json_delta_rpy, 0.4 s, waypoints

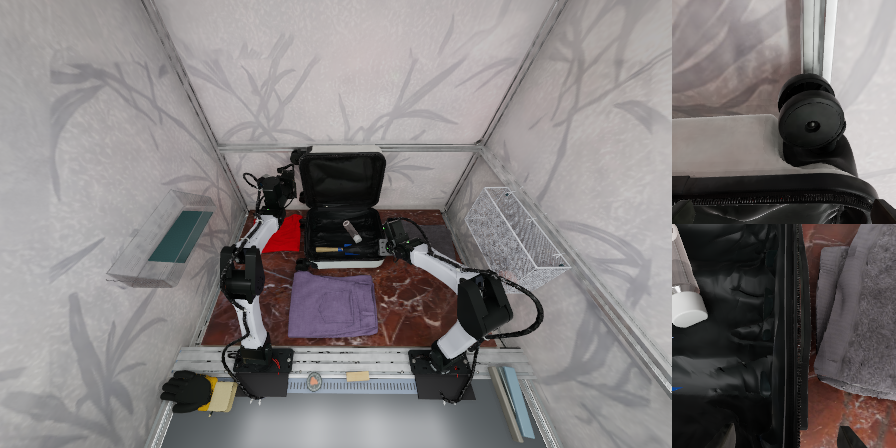R 408 -164 129, 62 3 -78, 5 -100 1, 53. L 620 238 338, 98 -19 -1, -1 -7 100, 91. Camera -113 46 892, 64 1 -77, 1 -100 -1

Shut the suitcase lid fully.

{"right": {"position": {"x": 0.4, "y": 0.6, "z": 0.5}, "rotation": {"roll": 0.1, "pitch": 0.0, "yaw": 0.3}}, "left": {"position": {"x": 1.9, "y": 12.0, "z": 24.0}, "rotation": {"roll": -4.4, "pitch": -4.8, "yaw": 3.8}}}
